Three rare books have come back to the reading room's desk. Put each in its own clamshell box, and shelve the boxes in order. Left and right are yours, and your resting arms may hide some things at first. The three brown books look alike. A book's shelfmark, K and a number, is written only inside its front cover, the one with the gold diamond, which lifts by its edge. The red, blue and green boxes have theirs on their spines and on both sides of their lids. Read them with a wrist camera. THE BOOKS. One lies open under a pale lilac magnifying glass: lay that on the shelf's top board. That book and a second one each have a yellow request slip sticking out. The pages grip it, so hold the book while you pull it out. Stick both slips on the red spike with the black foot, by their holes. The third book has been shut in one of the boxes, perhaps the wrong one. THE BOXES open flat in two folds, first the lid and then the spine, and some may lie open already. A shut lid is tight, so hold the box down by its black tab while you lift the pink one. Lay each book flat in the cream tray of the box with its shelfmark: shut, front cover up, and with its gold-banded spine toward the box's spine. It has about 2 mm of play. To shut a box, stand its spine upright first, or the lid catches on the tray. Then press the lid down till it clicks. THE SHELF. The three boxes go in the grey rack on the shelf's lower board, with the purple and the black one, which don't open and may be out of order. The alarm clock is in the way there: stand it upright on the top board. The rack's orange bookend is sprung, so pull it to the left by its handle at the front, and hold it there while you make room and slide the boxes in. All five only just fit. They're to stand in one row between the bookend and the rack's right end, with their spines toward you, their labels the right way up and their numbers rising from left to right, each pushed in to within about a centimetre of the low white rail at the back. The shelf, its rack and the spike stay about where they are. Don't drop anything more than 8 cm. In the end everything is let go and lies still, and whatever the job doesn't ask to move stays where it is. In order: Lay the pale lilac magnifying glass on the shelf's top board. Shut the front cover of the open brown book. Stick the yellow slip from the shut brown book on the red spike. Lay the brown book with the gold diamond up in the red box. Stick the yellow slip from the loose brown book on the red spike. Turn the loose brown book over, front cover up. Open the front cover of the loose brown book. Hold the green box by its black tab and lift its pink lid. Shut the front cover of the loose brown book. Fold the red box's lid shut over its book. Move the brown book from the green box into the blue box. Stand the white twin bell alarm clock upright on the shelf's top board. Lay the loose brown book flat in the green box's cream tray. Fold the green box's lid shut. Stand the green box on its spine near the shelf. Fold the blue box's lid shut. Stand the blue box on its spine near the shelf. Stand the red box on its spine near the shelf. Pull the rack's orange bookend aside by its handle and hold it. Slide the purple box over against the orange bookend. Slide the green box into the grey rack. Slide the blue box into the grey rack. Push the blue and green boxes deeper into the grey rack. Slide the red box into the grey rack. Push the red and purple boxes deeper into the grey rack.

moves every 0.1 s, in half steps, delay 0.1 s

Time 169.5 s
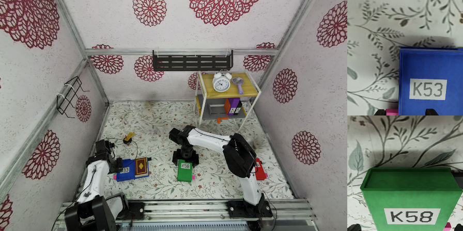C550 R519710329501597475599496490092 L423705325492597524599504516034

R498546510 L498560500
R498538510502500502500 L503560494498504498500
R499524506 L506544489496502497500
R497512504 L506530489
R499508504 L506518489
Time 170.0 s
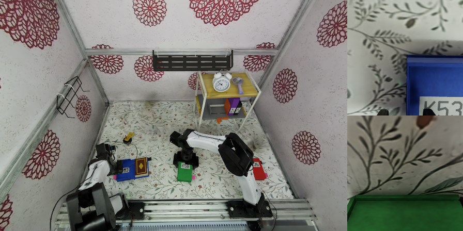C550 R520716329501597475599496490092 L423712325493597524599504514031

R497504504 L506516487494502497500
R500502502500498500476 L509516485494502497469
R504502499498498498476 L506516487494502497469
R509478495498498498487 L503516480492498499488
R512456490497498495492 L498518473488492500500
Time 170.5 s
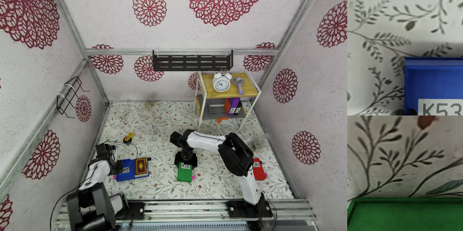C550 R520717329501597475599496490078 L423712326493597525599504514002

R513434494502496498492 L497502471484490520500
R508414503508492503492 L497484467480486537500
R511396530532478518490 L497466469478486555499
R518380552554466529490 L497456469479484563499
R541384572575454539490 L497454469483482566499
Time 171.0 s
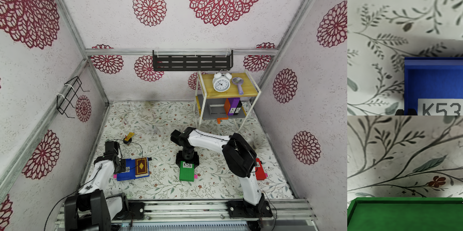C550 R523709329502598478600496495078 L425708326477595522597521513002

R557400583590444544490 L497450471484482568499
R562422588596438547490 L496452473484482570499
R553432592601434550490 L498452475486482573499
R544430597605430550490 L502454478488486573499
R536422599613428554490 L505454481490488571499
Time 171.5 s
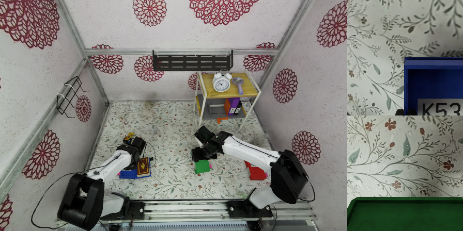C550 R544698337477595522594516531077 L434699327439578514579560510002

R530412596619424555490 L509462483490492561499
R529402592622420555490 L510470490489496551499
R532396589629420552490 L498476486492498537499
R536392585633420551490 L489480484494498525499
R538410573628424544490 L481482483495498519499
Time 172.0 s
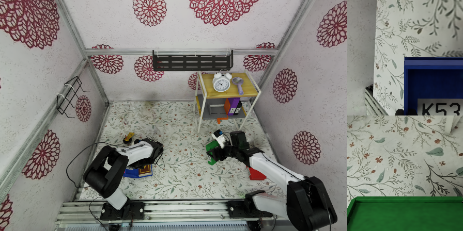C550 R562697350442564551574516565078 L440697328423562511563577509002

R540430564622428537490 L478484484493500517499
R531456546597444529490 L480484484491500517499
R525472533573460523490 L480484486491500517499
R507458519558470514490 L482486487491502515499
R498454512546478506490 L486488489494502513499
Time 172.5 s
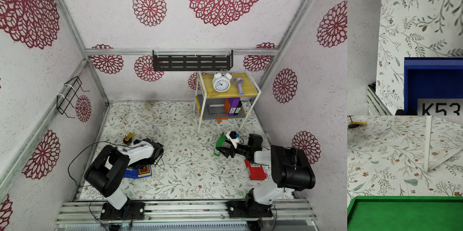C550 R572701360421530553557503582078 L439696327420560510560579509002

R493452507536486500490 L489490492495502507499
R493454507530488501490 L493496493495502505499
R495458507526490500490 L497500495
R495460505524490502490 L499502496
R495464505522492502490 L501502496
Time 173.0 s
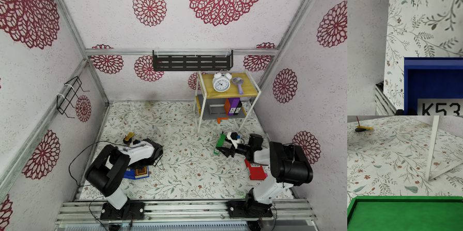C550 R572699360419526553554498584078 L438695327418557510558581507002

R499470506518494501490 L501502496
R501478506512498500490 L500502498
R501486504506500499490 L498504498
R501492504 L498504498
R501498504 L500504498
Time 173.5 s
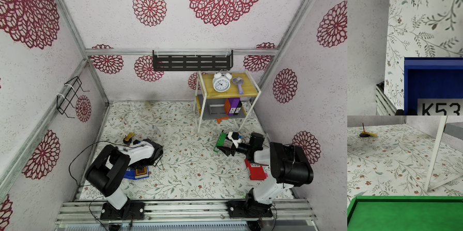C550 R571695360417521552551490585078 L438695327418556510557582507002

R501502504
hold
R502504500
R502504500
R500504500
R500504500
R502504500
hold
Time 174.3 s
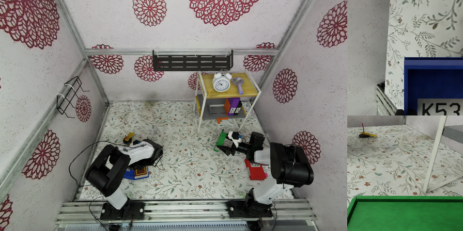C550 R571695361417521552551490585078 L438695327418556510557582506002

hold
hold
hold
hold
R497512508498500502490 L504506499497500495529
R492522511495500503490 L508510499495500493529
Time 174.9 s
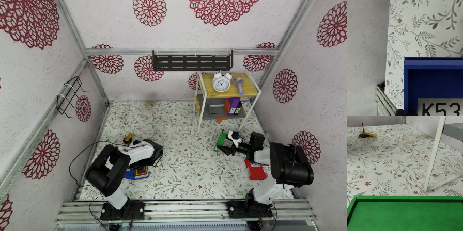C550 R571695361417521552551491585078 L438695326418557509557582505010

R490532512493498505490 L511514504499500471528
R490540509489498504490 L515514509502500452509
R489536504489498504490 L518510513510500431515
R492530501489498502490 L523502518514502419511
R492522499493498503490 L527506521516504416513
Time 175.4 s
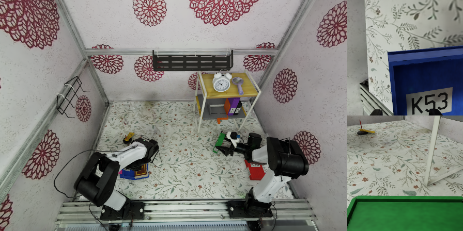C550 R571701362417523551552497585078 L438697325438578506578562506048

R494514499 L529508523517508414507
R492512497 L524510524519510414507
R492512497 L524508528525510415500
R492512497496498501516 L524504528527506425500
R492512497496498501516 L526500529526500433500
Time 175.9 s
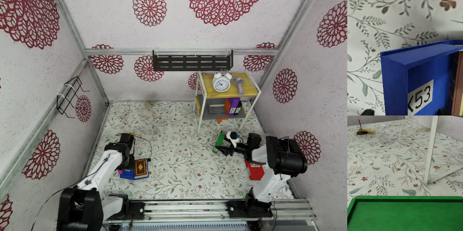C550 R571702363417523551552498585081 L435700323484598509598514514058

R508506487498504500512 L541490531521498459500
R526500478498512500500 L554482531517494483500
R540494468498518500500 L567472534515496494500
R549488464500522500500 L567464536515490496500
R546482469502522498500 L562454543517486497500
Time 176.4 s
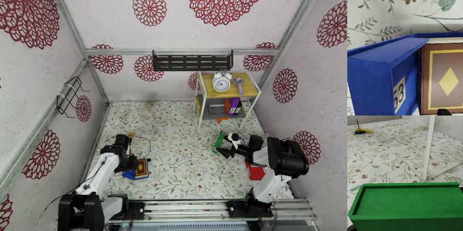C550 R575701360420522556557497582092 L445700324500599511599498511058

R542486471502520500500 L563452547519484495500
R526492478500512500500 L565464549519484497500
R513500484498508502500 L567476550518484499500
R502502488 L567492550519484497500
R500504488 L568502552519486493500
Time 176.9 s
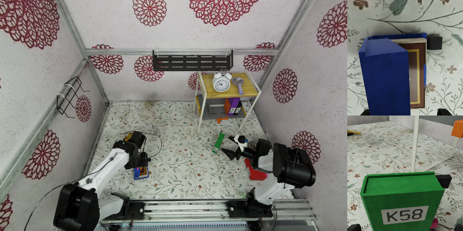C550 R580698358425521563563494577092 L459698327501599511600498510058

R500504488 L564512553522486490500
R500504488 L560522553522486488500
R502504490 L547530548522488490500
R503502494 L534536540519490493500
L521532532515490494500
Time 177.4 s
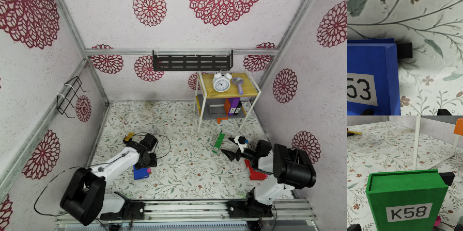C550 R580699356425521563564495577092 L467705329503599513599496511058

L512528526512492498500
L507512528515492496500
L507510528513492496500
L507510528513492496500
L507510528513492496500
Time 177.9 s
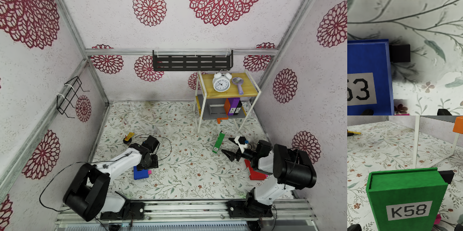C550 R580699356426522563564496577092 L468708329503599513599496511058

L507510528513494496500
L507510528513494496500
L507510528513494496500
L507510528513494496500
L505490519508494499500
L500468510506496501500
L488452510504498501510
L480436513502500500510
L459456517500498502522
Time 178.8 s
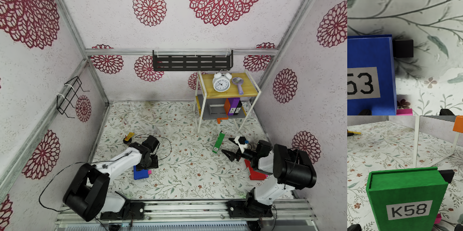C550 R580699356426522563564497577092 L467707328501599510599498511065

L437482514497498506517
L434504507495496507518
L444510505495496505509
L469508505497498504505
L486502508
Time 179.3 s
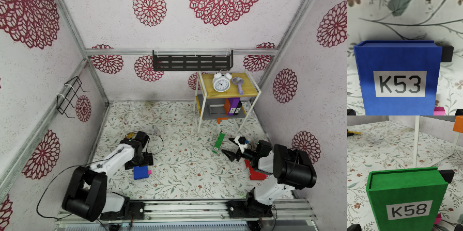C550 R580699356426522563564497577092 L456705328498600503599502515092

L498496512
L500494512506498499500
L500494514508498499500
L500494514508498499500
L500494514508498499500
L500494512508498499500
L498494512506498499500
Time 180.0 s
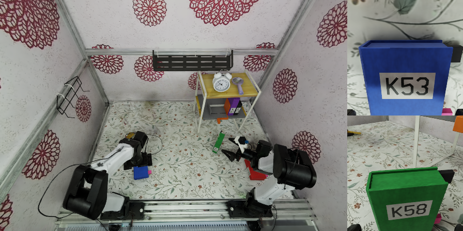C550 R580699356426522563564497577092 L456706328498600503599502514092

L498494510
L499496506
L499496504
hold
hold
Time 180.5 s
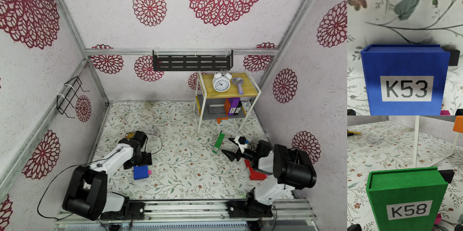C550 R580699356426522563564497577092 L455705329498600505599501515092

hold
hold
L501516508504500501500
L504532515506500501500
L502546511
L501554504
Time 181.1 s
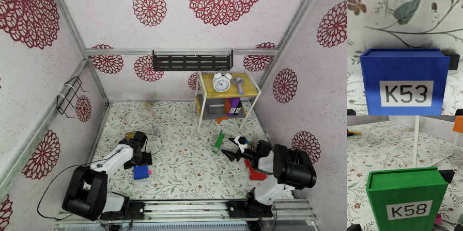C550 R580699356426522563564497577092 L455708330498600507599501515092

L500550498498500502500
L500542498
L501528496498500500500
L499518494496500501500
L499512494
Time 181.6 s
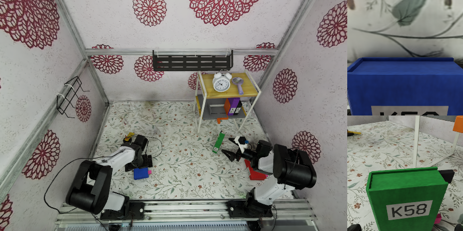C550 R580699356426522563564497577092 L455714330498600507599501515092

L499512492
L498510488494500501477
L497510483491500503477
L497488481489498502487
L497466481489496502492
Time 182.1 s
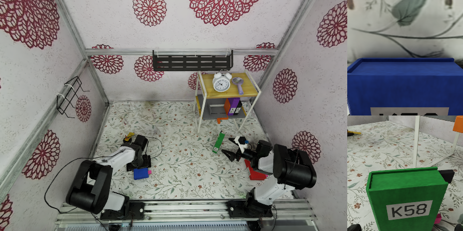C550 R580699356426522563564497577092 L455714330497600507599501515077

L521456481492500501492
L549450486498504500492
L592464485502512498490
L619480480502518498490
L630492475500520498490
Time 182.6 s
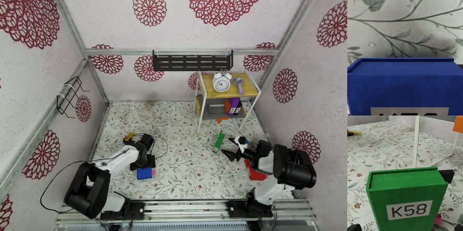C550 R580699356426522563564497577092 L464708327498600506600502508077

L630500473498520500490
L630502477498518500490
L631500480500520498490
L616506487503516496490
L601512491503514496490
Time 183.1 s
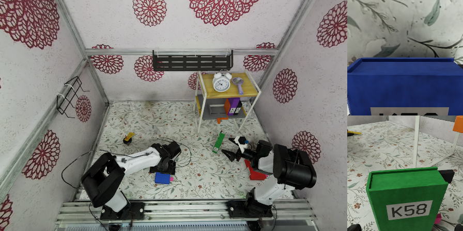C550 R580699356426522563564497577092 L493708321500600506599501485077

L561528498502506498490
L534538502
L513540504
L504540501500498502490
L494532497
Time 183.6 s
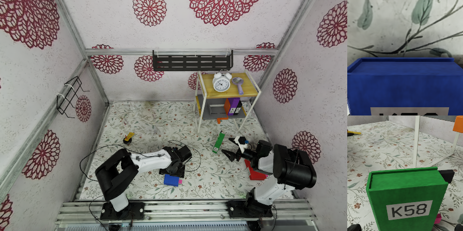C550 R580699356426522563564497577092 L500713321501600507598500481077

L493522495
L493518493
L493520493
R491498472478506500500 L488520490495500507516
R481496444455514501500 L484520485494500509516
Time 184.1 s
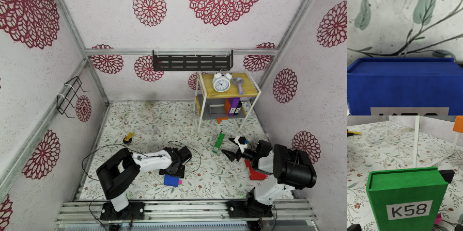C550 R580699355426522563564498577092 L500714321501600507598500481080

R470472414442524494500 L481494483492500511512
R465464395431532490500 L479468482492500511500
R458472391419548486500 L482440487494500511500
R457484395410562481500 L493414495499502506500
R438494408402572477500 L477412514510506500500
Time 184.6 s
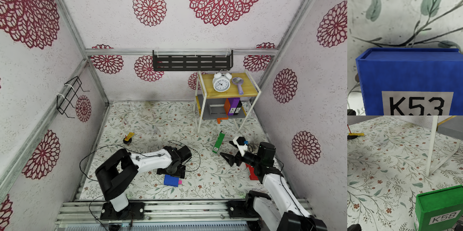C550 R570682340434536566572502570092 L499709320498600505598503481092

R434502422403580471500 L453426528516508499500
R425530428397584462500 L407446547524508502488
R421536438401586453500 L378464560530510503488
R414532445405586447500 L362476562534512504484
R412524446411584448500 L367474567536516500491
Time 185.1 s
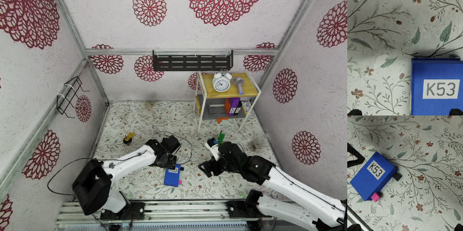C550 R540678319457582538585522548092 L486696328503598519598501482078

R402528453415576453500 L378468573539518496487
R390530455418566458500 L383466578541520497491
R396564480425554463500 L387468578541522497486
R405590498433544466500 L389468579543524497491
R452568498456530474500 L437478558531526497495
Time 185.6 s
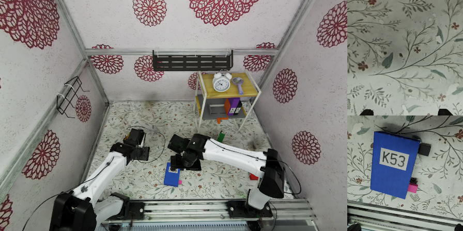C550 R510689316490599494599510501092 L452689342503590544599503487055

R487534494474518483500 L488484536521526497500
R514500490490510490500 L527490521513528496500
R513488494495504493500 L526496513509520495500
R512490498499504494500 L521498510507514497500
R512490500501502494500 L517498509505510497500
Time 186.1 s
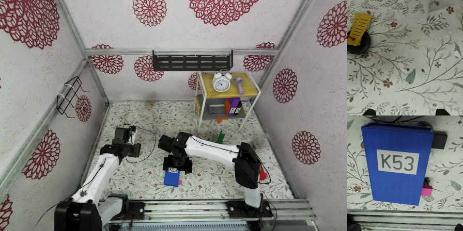C550 R507694315494598483600505493092 L448688345506586550598505480055

R510492502501502494500 L515496507505508497500
R508494503 L509498506
R504496503 L506500503
R504502503
R504504503
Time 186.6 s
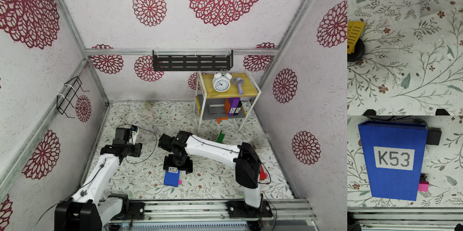C550 R508693315496598482600503492092 L450687347510585552597504475055

R502504502
R500504502
hold
hold
hold
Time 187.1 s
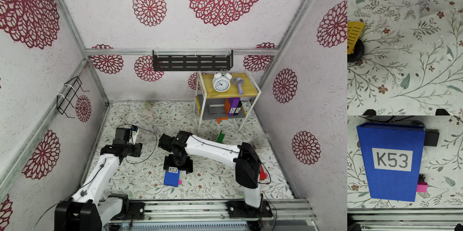C550 R508693315496599483600502492092 L450687347510585552597504475055

R480538521492502497500 L459494515506496499493
R463574540485506493500 L422488531515492496493
R457588548483508491500 L405490535515488496493
R467584539483506491500 L422492527512490498500
R481546515488502498500 L464494518508500499500
R486512502493500503500 L490494512506504499500
